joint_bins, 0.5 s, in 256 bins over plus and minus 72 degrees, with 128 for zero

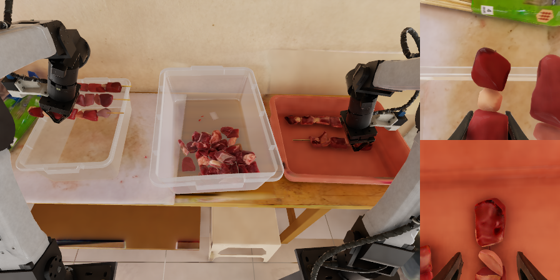R joints -16 113 75 -50 20 81, 330 -469 29, -6 -33 -94, -99 14 2, 60. L joints -1 118 100 -73 -30 -91, 396 388 120, 1 49 -87, 100 0 1, 34. Camera -59 11 570, 61 -5 -79, -7 -100 2

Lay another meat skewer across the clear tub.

128 128 127 129 128 128 165 128 128 127 129 128 128 0
